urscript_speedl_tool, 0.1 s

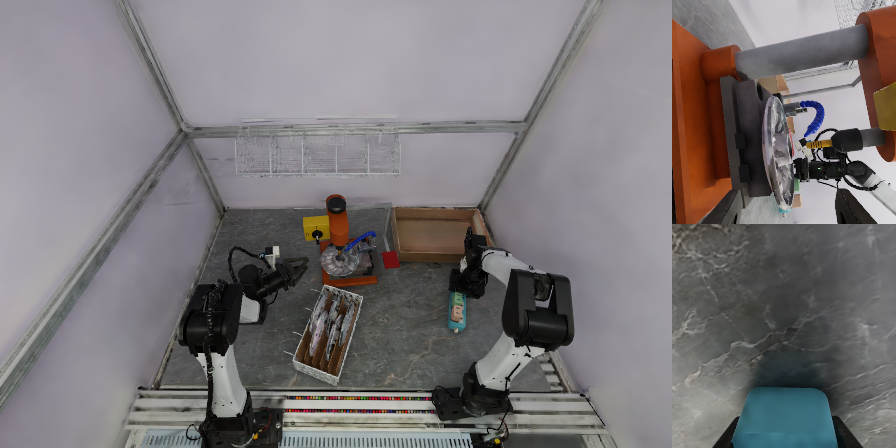R 402 862 442, 1 100 9, 94 2 -33, 47. L -120 764 495, 80 5 59, 16 -98 -14, 54. Camera 882, -1 75 66, 100 2 0

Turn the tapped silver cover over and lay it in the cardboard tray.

speedl(in_tool([0.000, 0.000, 0.000, 0.00, 0.00, 0.00]), a=5) # right
rq_move(246) # right
speedl(in_tool([0.004, -0.051, 0.006, 0.00, -0.42, -0.47]), a=5) # left
rq_move(100) # left
